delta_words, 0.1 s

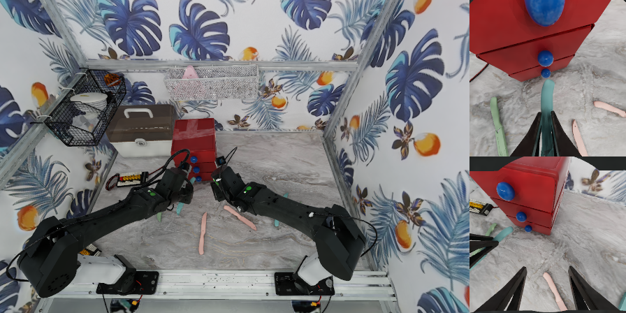R -42 701 434, -28 67 68, 92 -1 39, 63. L -189 750 438, 19 74 64, 96 -2 -26, 16. Camera 872, 0 78 63, 100 0 0

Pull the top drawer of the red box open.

R left 28 up 10 away 15 tipaway 4 cw 6 tipleft 2 open 1 L left 33 up 4 near 16 tipnear 2 cw 1 tipleft 1 close 16
